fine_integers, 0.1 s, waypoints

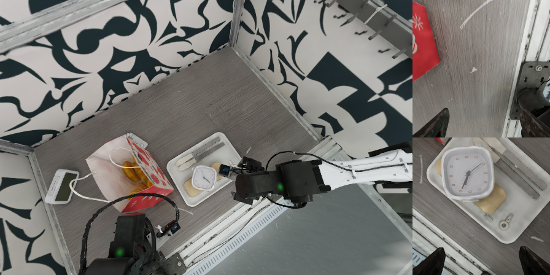R 128 -118 149, 31 26 -91, 64 -77 0, 91. L 126 225 134, 0 0 -100, -100 0 0, 81. Camera 149 -1 750, 26 -18 -95, -56 -83 0
12783,-11754,14924,-27687,-10056,-5868,9077,12638,22461,13419,22226,-22197,14,8143

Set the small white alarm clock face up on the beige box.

done
